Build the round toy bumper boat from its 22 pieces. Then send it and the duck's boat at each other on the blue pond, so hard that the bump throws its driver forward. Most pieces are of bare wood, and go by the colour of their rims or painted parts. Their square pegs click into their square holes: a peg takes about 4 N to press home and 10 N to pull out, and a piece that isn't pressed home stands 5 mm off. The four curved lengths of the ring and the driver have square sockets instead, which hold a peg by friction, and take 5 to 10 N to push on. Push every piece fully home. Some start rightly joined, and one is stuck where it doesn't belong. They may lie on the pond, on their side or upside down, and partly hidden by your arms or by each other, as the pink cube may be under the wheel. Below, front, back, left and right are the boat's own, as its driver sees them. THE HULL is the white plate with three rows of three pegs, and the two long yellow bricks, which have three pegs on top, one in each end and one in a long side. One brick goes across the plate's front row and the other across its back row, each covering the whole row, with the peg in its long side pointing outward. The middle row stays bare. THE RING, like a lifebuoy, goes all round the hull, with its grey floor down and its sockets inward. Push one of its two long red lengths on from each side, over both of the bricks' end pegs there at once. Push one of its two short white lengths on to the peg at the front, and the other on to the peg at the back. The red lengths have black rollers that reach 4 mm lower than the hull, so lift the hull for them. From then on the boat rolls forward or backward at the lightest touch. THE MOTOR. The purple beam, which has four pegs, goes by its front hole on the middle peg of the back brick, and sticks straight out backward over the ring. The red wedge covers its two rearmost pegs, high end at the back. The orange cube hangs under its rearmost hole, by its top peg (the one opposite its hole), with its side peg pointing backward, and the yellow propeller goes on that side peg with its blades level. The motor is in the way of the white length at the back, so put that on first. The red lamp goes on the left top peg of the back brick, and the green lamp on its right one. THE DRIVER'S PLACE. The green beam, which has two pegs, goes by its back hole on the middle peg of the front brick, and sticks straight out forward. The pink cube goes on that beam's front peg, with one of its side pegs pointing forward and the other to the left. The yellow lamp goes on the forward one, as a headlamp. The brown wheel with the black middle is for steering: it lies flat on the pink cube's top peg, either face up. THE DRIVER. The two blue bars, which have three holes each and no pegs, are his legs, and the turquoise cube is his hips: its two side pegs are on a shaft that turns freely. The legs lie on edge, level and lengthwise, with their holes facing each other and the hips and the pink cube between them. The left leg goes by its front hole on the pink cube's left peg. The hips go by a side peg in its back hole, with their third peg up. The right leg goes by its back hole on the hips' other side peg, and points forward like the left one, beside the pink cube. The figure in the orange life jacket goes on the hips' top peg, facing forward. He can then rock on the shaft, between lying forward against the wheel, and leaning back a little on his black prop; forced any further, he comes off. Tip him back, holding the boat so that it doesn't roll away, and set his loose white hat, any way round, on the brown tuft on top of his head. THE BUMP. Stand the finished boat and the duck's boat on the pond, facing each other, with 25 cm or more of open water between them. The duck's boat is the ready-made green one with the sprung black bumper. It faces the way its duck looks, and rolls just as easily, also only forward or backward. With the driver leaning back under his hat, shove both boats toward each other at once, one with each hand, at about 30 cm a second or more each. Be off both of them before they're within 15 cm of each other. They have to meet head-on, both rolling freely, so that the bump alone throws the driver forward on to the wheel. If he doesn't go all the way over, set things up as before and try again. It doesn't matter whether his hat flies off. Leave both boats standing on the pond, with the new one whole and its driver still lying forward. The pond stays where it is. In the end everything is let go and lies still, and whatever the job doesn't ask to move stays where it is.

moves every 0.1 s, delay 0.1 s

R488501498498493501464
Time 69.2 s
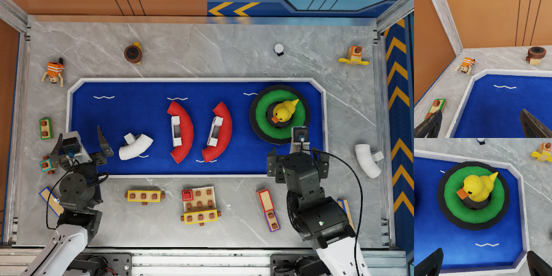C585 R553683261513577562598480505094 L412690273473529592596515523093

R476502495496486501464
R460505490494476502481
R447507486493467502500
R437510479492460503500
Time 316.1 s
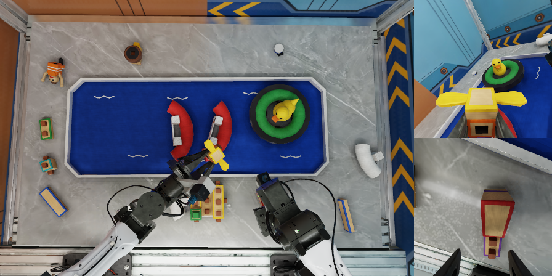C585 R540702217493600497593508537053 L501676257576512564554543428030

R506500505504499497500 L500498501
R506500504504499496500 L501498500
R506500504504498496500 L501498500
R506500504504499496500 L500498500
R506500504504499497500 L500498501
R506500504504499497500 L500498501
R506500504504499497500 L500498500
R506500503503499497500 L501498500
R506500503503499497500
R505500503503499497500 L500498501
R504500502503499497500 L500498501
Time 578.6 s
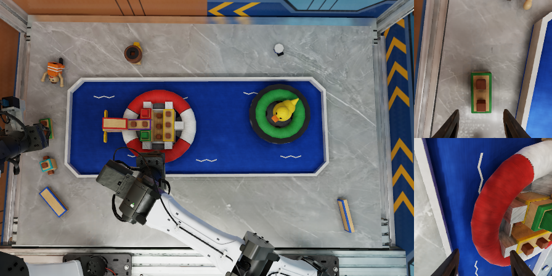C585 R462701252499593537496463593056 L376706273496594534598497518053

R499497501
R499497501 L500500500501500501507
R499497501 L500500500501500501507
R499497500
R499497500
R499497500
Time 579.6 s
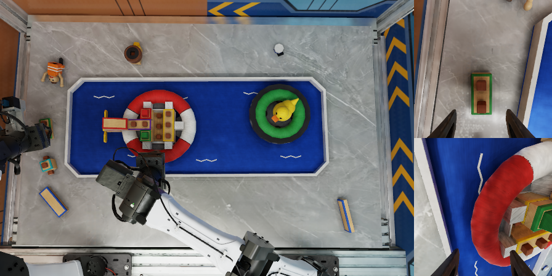C585 R462701253499593537495463593056 L375707273496593535598498518059

R501526507 L501523508
R501527508 L501528508
R501529506497500499500 L503530506497500498500
R500528503496500499500 L504526504497500498500
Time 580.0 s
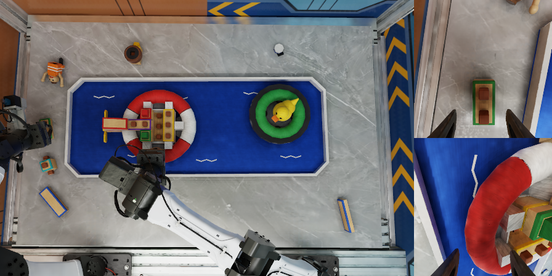C585 R462704255497592539496461592056 L374710276495593537598499518059

R501529502496500498500 L504523503497500498500
R501531501496499498500 L504522503497500499500
R502534501495500497500 L504524503497500498500
R503529499496500497500 L503519502497500498500
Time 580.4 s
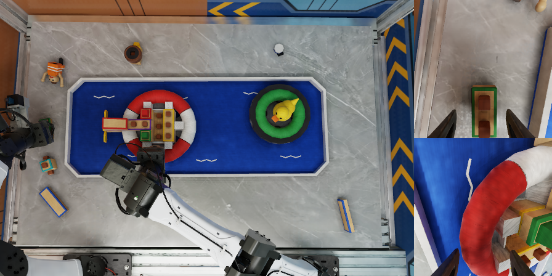C585 R461705257496592539496461592056 L374713277494593537598499518059

R501522498497500497500 L502514501498500498500
R501522497497500497500 L502511500498500498500
R502522497496500497500 L502510500
R502522497496500497500 L503511500498500498500
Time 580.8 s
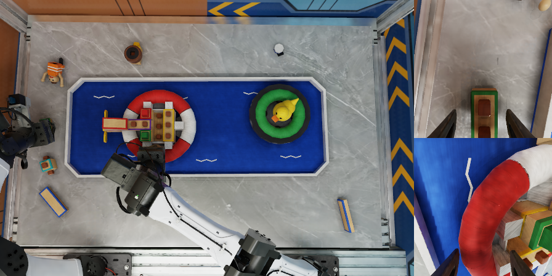C585 R461705257495592539496461592056 L374714277494593537598499518059

R502522497496500497500 L503511499497500498500
R502522497496500497500 L503511499497500498500
R502522497496500497500 L503511499497500498500
R502521497497500497500 L503511499497500498500
R502518497497500497500 L503511499497500498500
R501511498 L502510499
R500505499 L502507500
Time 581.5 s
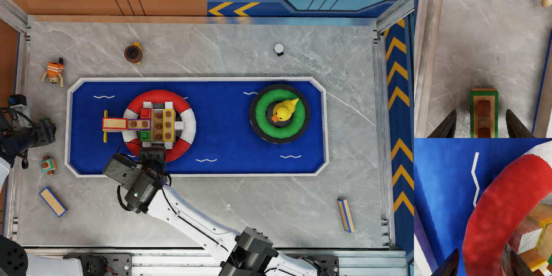C585 R461710256498593537495463593056 L374715277495593536598498518059

R501503499 L501502501
R500502499 L501499502
R500502499 L501498502
hold
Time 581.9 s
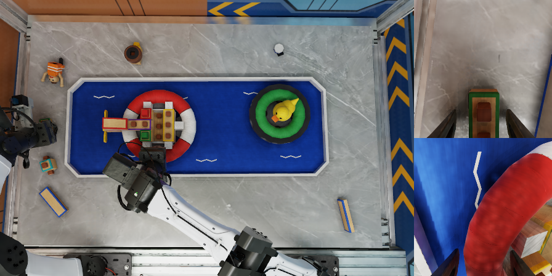C585 R461710256498593537495463593056 L374716277495594535598498518059

R500502499
R500502499 L502501499
R500502499
hold
hold
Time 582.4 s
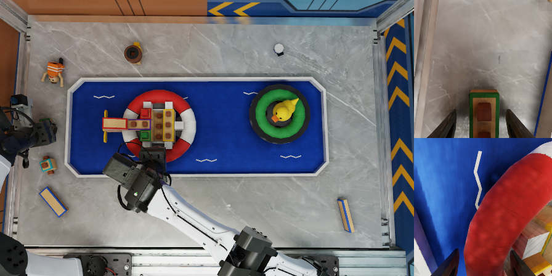C585 R461711256498593537495463593056 L374716277495594535598498518059

hold
hold
hold
hold
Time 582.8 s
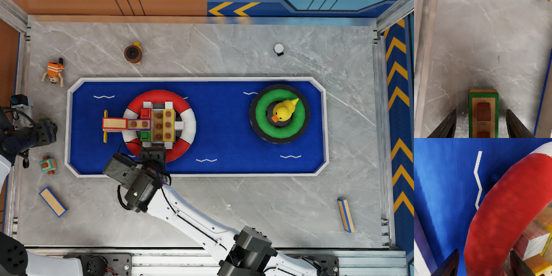C585 R461711256498593537495463593056 L374716277495594535598498518059

hold
hold
R500500500500500500460 L500501500500500500460
R500500500500500500460 L500501500500500500460
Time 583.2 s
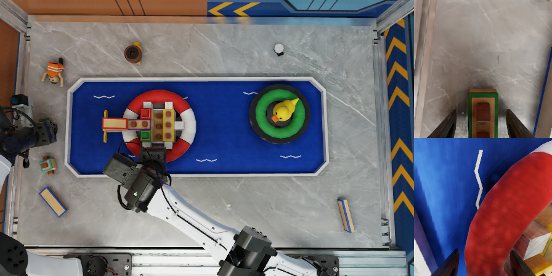C585 R462711256498593537495463593048 L374716277496594535598498518051

R500500500500500500461 L500501500500500500460
R500500500500500500462 L500500500500500500470
R500500500500500500462 L500500500501500500470
L500500500501500500470
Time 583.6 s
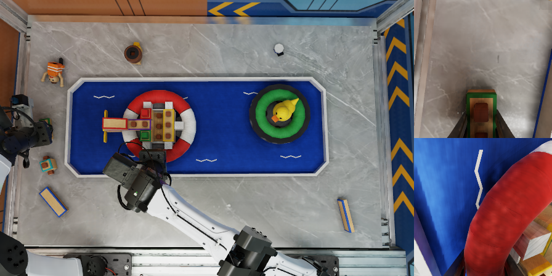C585 R462711256499593537495463593039 L374716277496594535598498518030

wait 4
L503487502501502500490
L506475504501503500490
L515458511501508500490
L523442518501513500490
L537436524502522501490
L550439522500528500490
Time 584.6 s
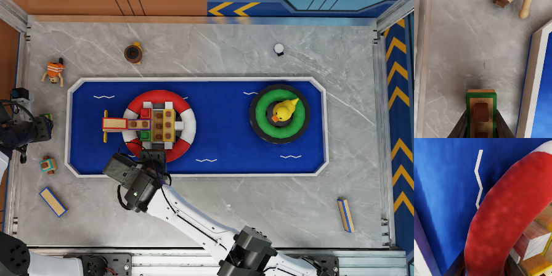C585 R462711256499593537495463593039 L379706283499594535600498509030

L562448515499533500490
L569455510498536500490
L573464504498538500490
L574468502498539500490
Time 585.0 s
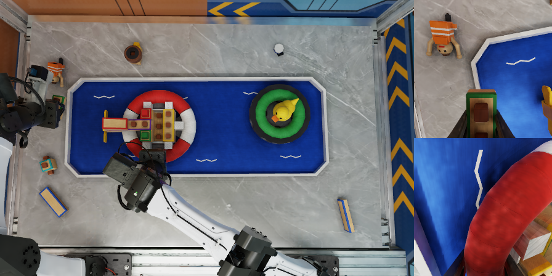C585 R462711256498593537495463593039 L397693290509593536598499480030

L575474498498540500490
L576480496499540500490
L577488491498541500490
L577491488499541500490
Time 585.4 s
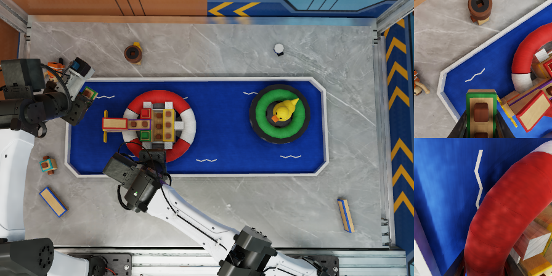C585 R462711256498593537495463593039 L421684292521592532582501443030

L577494484500541499490
L576495481501541498490
L575503478502541498490
L574509478503541497490
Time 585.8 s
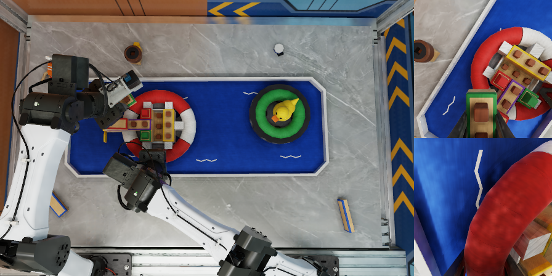C585 R462711256498593537495463593039 L445682288532592522552502415030

L569517475503539497490
L564524473503537497490
L548527476504529497490
L535528480504523496490
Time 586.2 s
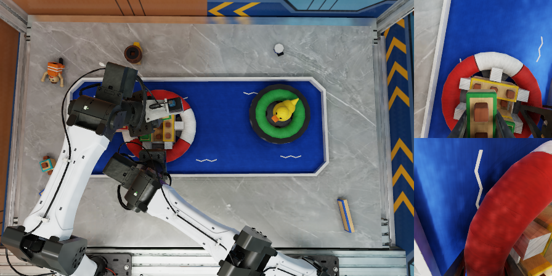C585 R462711256498593537495463593039 L467688281540591510516503401030

L519526490503514496490
L510522498503508497490
L503509504503504497490
L499501504502501498490
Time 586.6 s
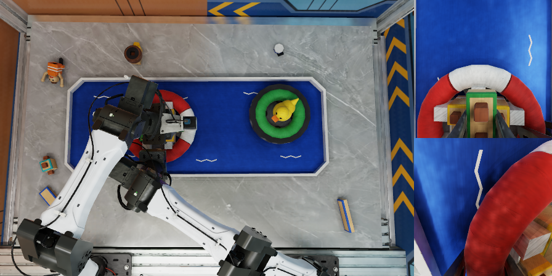C585 R462711256498593537495463593039 L473697276542591505502505400030

L498498503
L499498501
L498499500
L498499499
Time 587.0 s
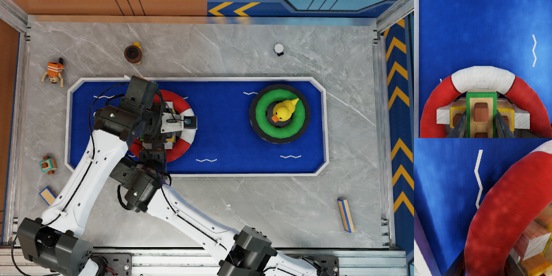C585 R462711256498593537495463593039 L474697277542590507502506400030

L498498499
L498499499
L498499499
L498499499
L498499499
L498499499
L498499499
L499499498
L500499498
L501499498
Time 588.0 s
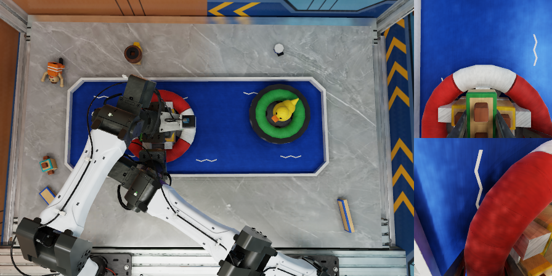C585 R462711256498593537495463593039 L473697278543590507502506400031

L500499498
L500500498
L500500498
hold
L500499498
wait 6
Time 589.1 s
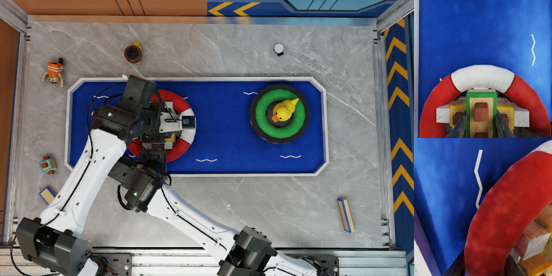C585 R462711256498593537495463593039 L473697277543590506502505400031

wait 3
L500501501501500502490
L500502501501500504490
L500505501501500504490
L499508502501499504490
L498510502501499504490
L499511502501499503490
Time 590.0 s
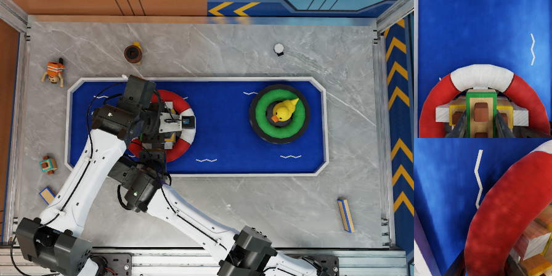C585 R462711256498593537495463593039 L473697277542590506502505400031

L499512502501500503490
L498515500500499504490
L497517498498499505490
L496519496497499505490
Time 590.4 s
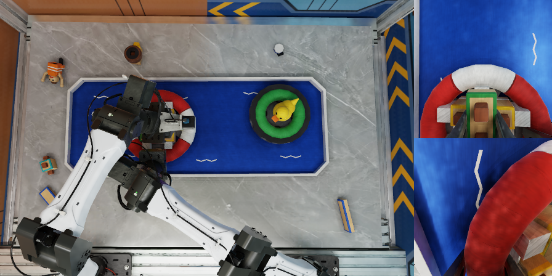C585 R462711256498593537495463593039 L473698277543590506502506400031

L496519496497499505490
R500500500 L498514498499500504490
R499499500 L500510501
R498499500 L502507503501500502490
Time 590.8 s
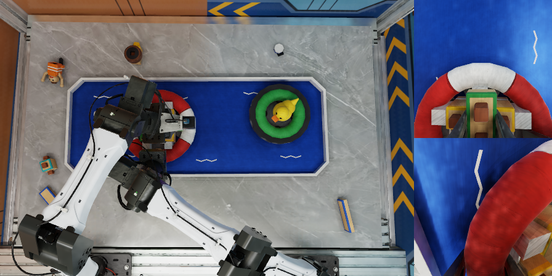C585 R462711256498593537495463593039 L472699277542591505502505400031

R498499500500499501490 L503506505
R497499499 L505505506502500501490
R497499499 L507504508503500500490
R496499499501499502490 L508504508503500500490
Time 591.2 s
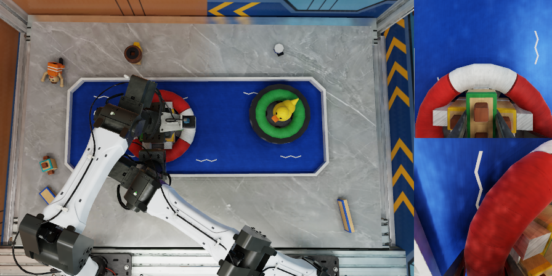C585 R461711256498593536495464593039 L473699278542591506502505400031

R495498500 L509504509503500500490
R494498500501499503490 L509503509504501499490
R494498500501499503490 L510502509504501499490
R494498501501499503490 L508500508504501499490
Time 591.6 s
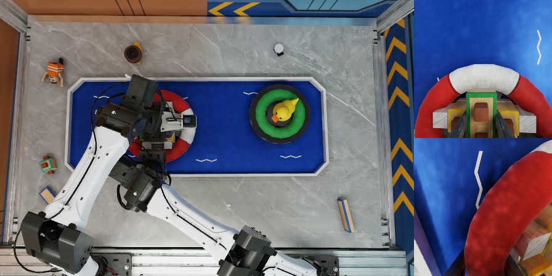C585 R461711256498593536495464593039 L473700278541591505502505400031

R494498501501499503490 L505500508504500500490
R495498501501499503490 L505500508504500500490
R494498501501499503490 L505500508504500500490
R495498501501499503490 L505500508504500500490
R495498501501499503490 L505500508504500500490
R495498501501499503490 L505500508504500500490
R494498501501499503490 L505500508504500500490
R495498501501499503490 L505500507504500499490
R495498501501499503490 L505499507504500499490
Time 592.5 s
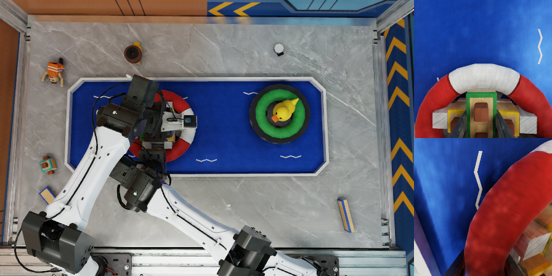C585 R461711256499593537495463593039 L473701278540591506502505400031

R495498501501499503490 L504498507503501498490
R494498500500499503490 L504498507503501498490
R494498501500499503490 L504498507503501498490
R494498500500499503490 L504498506503500498490
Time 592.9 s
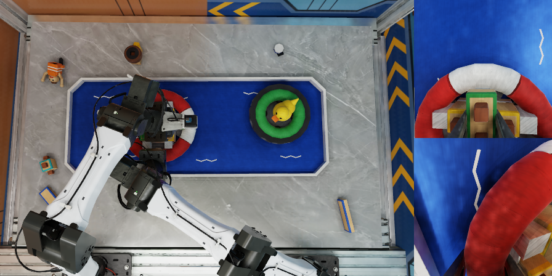C585 R462711257499593537495463593039 L473701278540591506502506400031

R494498500500498503490 L503498506503500498490
R493498499500498503490 L503498505503500498490
R493498499500498503490 L503498505503500499490
R493498499500498503490 L503498505503500499490
R493498499500498503490 L502498505503500498490
R493498499500498503490 L502498505503500499490
R493498499500498503490 L503498505503500499490
R493498499500498503490 L502498505503500499490
R494498499500498503490 L502501504501500500490
R494498499500499503490 L501504502500500501490
R493498499500499503490 L500506501498500502490
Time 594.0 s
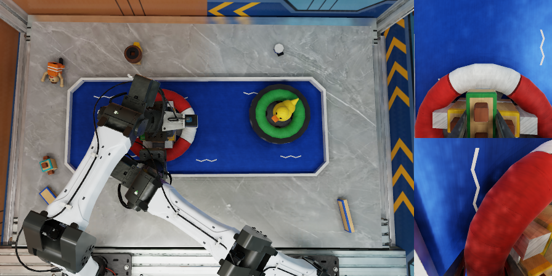C585 R462711257499593537495463593039 L473701279540591506502506400031

R493498499500499503490 L499509499497501503490
R493498499500499503490 L498511497496501504490
R493498499500499503490 L497513496495500505490
R493498499500499503490 L496515494494500505490
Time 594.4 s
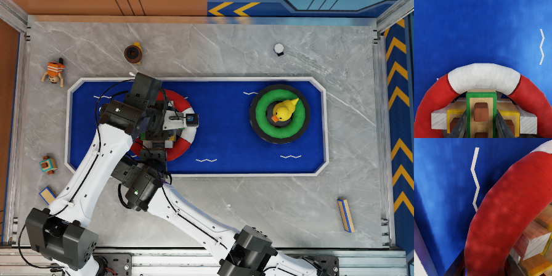C585 R462711257499593537495463593039 L473701279538592504502504400031

R493498499 L495516494494500505490
R493498499 L495518493494500506490
R494498499 L494521492493501507490
R494498499 L494523491492501508490
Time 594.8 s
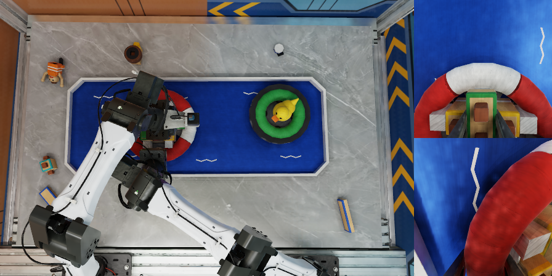C585 R462711257499593537495463593039 L473701279536593503502502400031

R494498499 L493525491491501508490
R494498499 L492526490491501508490
R494498499 L492527489491501508490
R494498499 L491529488491501508490
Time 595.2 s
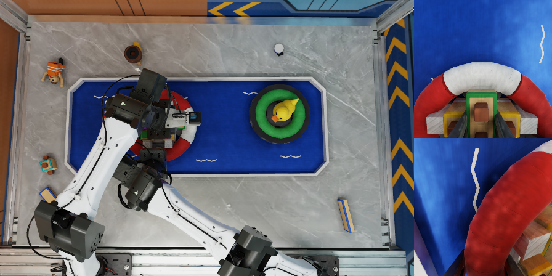C585 R462711257498593537495463593039 L473702279534594499502498400030

R494498499 L490531487491501509490
R494498499 L489534486491501509490
R494498499 L488536484490500509490
R494498499 L487538483490500510490
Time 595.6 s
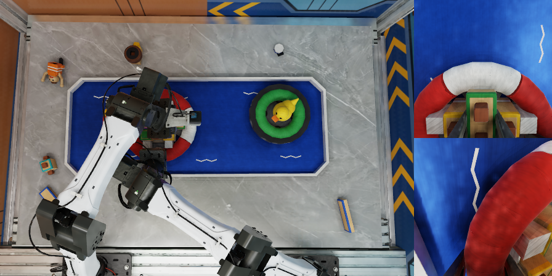C585 R462711257498593537495463593039 L473702279533595499502498400030

R494498499 L486541482489500510490
R494498499 L486543480488501511490
R494498499 L485546479487501511490
R494498499 L500500500500500500490
R495498499
R495498499
R495498499 L499502500
R495498499 L499502500
R498495500501500501490 L495501496498500502490
R502491501501500500490 L491501492496499503490
R505489502502500499490 L489501489495499504490
R507487502 L487500487494499505490
R507487502502501498514 L487500487494499505523
R507487502502501498513 L487500487494499505523
R508487502502501498512 L488500488494499504521
R514487504503503495500 L489500488494499503500
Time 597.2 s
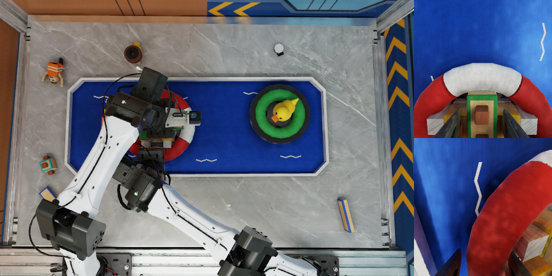C585 R458710256493593536494463593051 L473702279532595499502498400052

R519488505503504493500 L489500487494499503500
R522488506503505492500 L489501487494499503500
R523488506503505492500 L489501487494499503500
R522478501503505492500 L485489488495499503500
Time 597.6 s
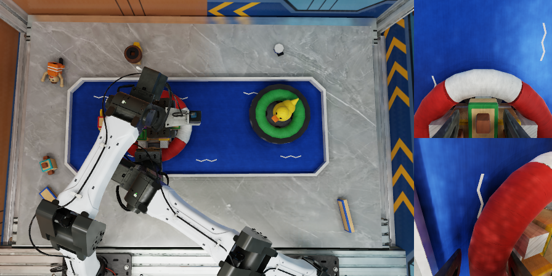C585 R457710256491593536494463593051 L473702279532595499502498400052

R522468497504505492500 L482478489495499502500
R525463491503505491500 L477466496496495502500
R531463487502505490500 L472459500497492503500
R543466494502508491500 L465465518499479502525
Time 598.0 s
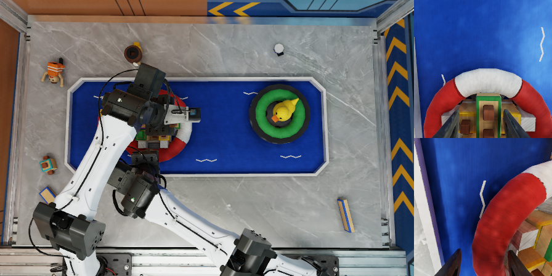C585 R455706253490593536492463593051 L472694283533594504504503400052

R553469503502511493500 L461475533501467500525
R571472516499514491490 L454490545502456496513
R580473528498515490490 L450502553503450493500
R590473540497518490495 L446509558505446488500
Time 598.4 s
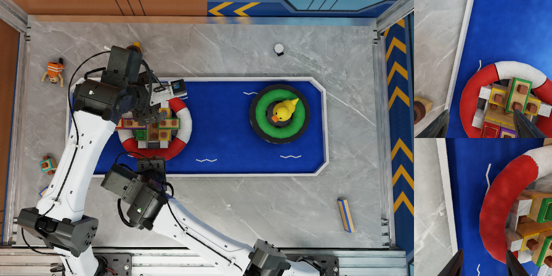C585 R463699251490593535495465593045 L464686295534592521532510406077

R597474540496519488500 L444511561508445485500
R599476532495519488500 L443516558510447482500
R599477523494518488500 L443514557514448480500
R601479514492517488500 L451522546513457481500
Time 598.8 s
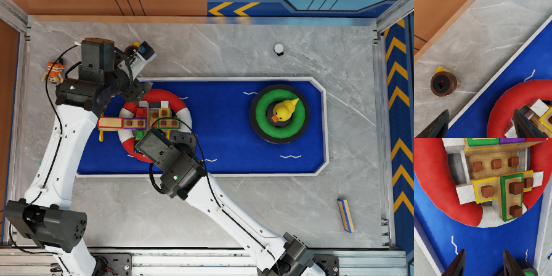C585 R487691267496594533514468594042 L448693315529583548579508439077

R602479510492517488500 L458525537512464483500
R603481504491518489500 L473517531511476488500
R604483499491518489500 L484513528509484491500
R603485491490518490500 L493509516504491495500
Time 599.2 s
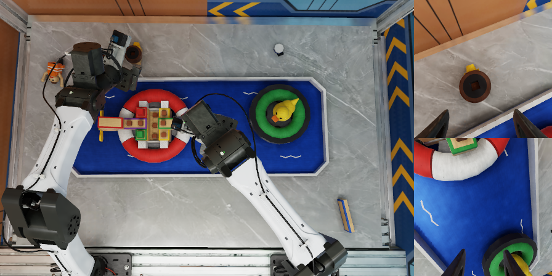C585 R508686274500596529527472592042 L441699325525574563592501462077

R603487485489519491500 L497506503500495498500
R601489477488519491500 L496502498499497499500
R600491471488519492500 L493501497
R597494463487519493500 L493502496498498501500
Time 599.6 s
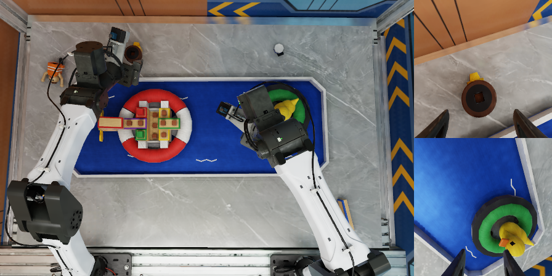C585 R537683275504597524545477586042 L441700328525570566594499465077

R595495458487520494500 L493503495497498501500
R590497453488520495500 L493503494497498501500
R586500450489520496500 L493503494497498501500
R581504443488521497500 L493503494497498501500
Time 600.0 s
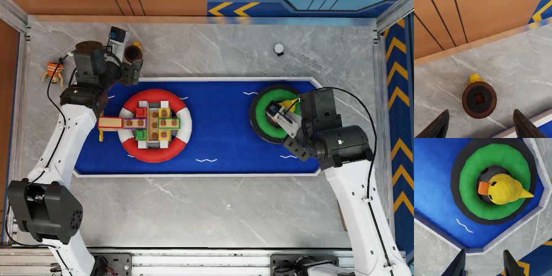C585 R562682268505598518562483576042 L441700329525570567594499465077

R577506439488521499500 L493503494497498501500
R570511432488522500500 L493503494497498501500
R564514426488522501500 L493503494497498501500
R555518421488522501500 L494503494497498501500
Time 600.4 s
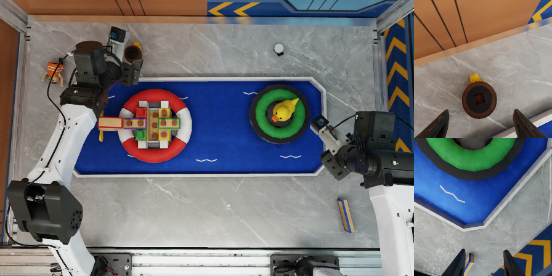C585 R583686253504599513578489561042 L441700328525571566594499465077

R548520419488522502500 L495503495
R538524418489522503500 L497501496
R530527417489522504500 L498499497
R519527424490520504500 L498499497
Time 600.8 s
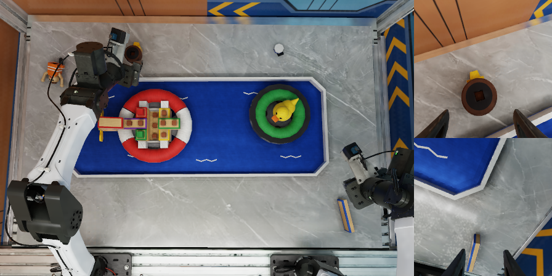C585 R597693233501599511591495541042 L441701328525572565594499466077

R511526432490517504500 L498499497
R504523449490512503500 L498498498
R501521461490508503500 L498497498
R499513471490505502500 L498496499
